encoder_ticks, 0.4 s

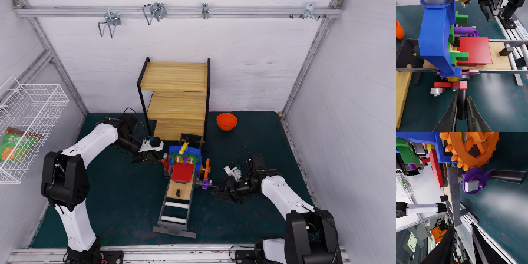R joints 5 74 39 -43 -60 18, 203 -139 121, 3 88 -48, -10 -48 -87, 30. L joints -13 111 91 -66 46 84, 344 103 144, -10 -71 -69, -99 15 -1, 16. Camera -139 -67 873, 66 0 -75, -1 -100 0
2106,2894,2494,1560,1360,2254,30,1898,3313,3088,1297,2570,3002,16

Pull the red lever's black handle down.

2106,2894,2494,1560,1360,2254,30,1886,3203,2868,1432,2561,2987,13
